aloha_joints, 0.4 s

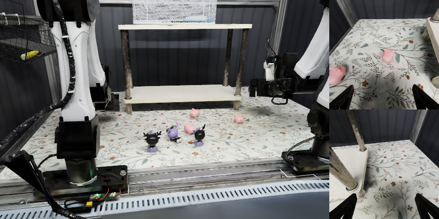R joints 1 83 15 48 8 3, 362 -323 105, 93 -13 -35, -14 -99 -2, 94. L joints -4 99 25 45 -14 -2, 398 319 56, 86 19 -47, 16 -98 -9, 94. Camera -445 175 364, 92 -12 -37, -13 -99 0
[-0.078, 1.729, 0.444, 0.784, -0.242, -0.033, 1.00, 0.014, 1.452, 0.259, 0.836, 0.142, 0.060, 1.00]

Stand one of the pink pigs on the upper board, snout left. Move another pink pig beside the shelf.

[0.064, 1.697, 0.569, 0.570, -0.255, -0.109, 0.95, 0.354, 1.326, 0.342, 0.365, 0.627, 0.401, 0.95]
